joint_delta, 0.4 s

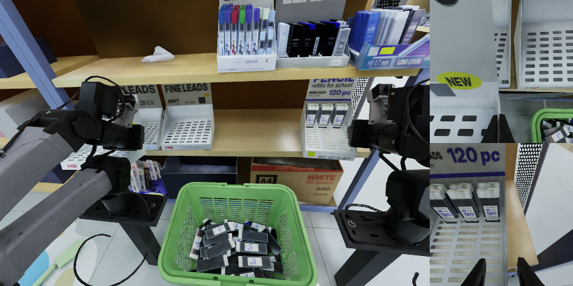R joints 7 19 6 -14 10 5, 236 -302 88, 88 -5 -46, -6 -100 0, 38. L joints -5 8 18 -52 -6 -4, 170 321 83, 73 6 -68, 7 -100 -2, 3. Camera -244 -1 405, 78 17 -61, 15 -99 -8

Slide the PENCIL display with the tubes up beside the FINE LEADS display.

R467620488673464475501 L490511520513511496498
